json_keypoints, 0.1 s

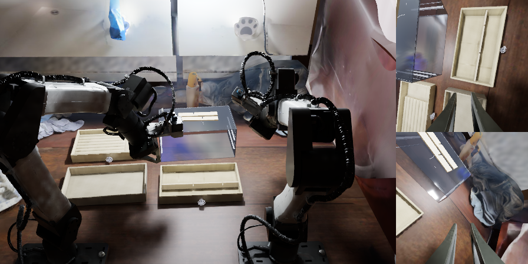R 336 -230 162, 76 17 -63, 59 -58 56, 24. L 247 52 113, 24 -39 -89, -97 -20 -17, 25. Camera -555 -53 761, 81 -1 -58, -1 -100 0
{"right": {"points": [245.3, -250.7, 237.6, 323.1, -217.6, 149.7, 349.2, -243.1, 174.1]}, "left": {"points": [218.4, 98.9, 219.4, 225.3, 47.3, 109.0, 268.7, 56.1, 116.7]}}

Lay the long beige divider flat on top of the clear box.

{"right": {"points": [227.5, -292.1, 235.3, 296.6, -259.5, 139.7, 321.1, -297.3, 156.6]}, "left": {"points": [225.8, 50.1, 207.0, 207.7, 4.5, 95.1, 253.0, 7.7, 95.7]}}
